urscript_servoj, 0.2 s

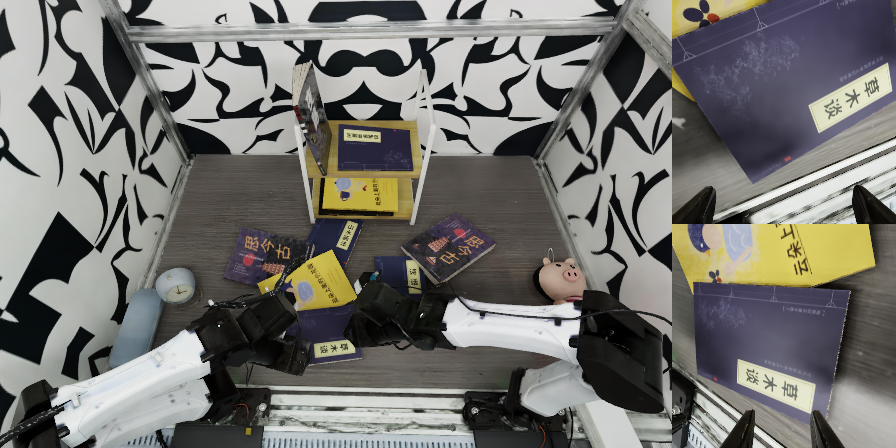R joints 66 85 47 -18 -3 55, 139 26 78, 17 51 -84, 23 -85 -47, 34. L joints -53 45 30 -56 3 -38, 93 168 74, 14 -29 -95, -27 -93 25, 87. Camera -122 45 873, 57 3 -82, 2 -100 -2
servoj([1.1444, 1.4910, 0.8141, -0.3217, -0.0521, 0.9643]) # right
rq_move(160) # right
servoj([-0.9246, 0.7819, 0.5163, -0.9716, 0.0557, -0.6715]) # left
rq_move(10) # left

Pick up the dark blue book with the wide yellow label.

servoj([1.1528, 1.4942, 0.8111, -0.3660, -0.0633, 0.9883]) # right
rq_move(158) # right
rq_move(7) # left
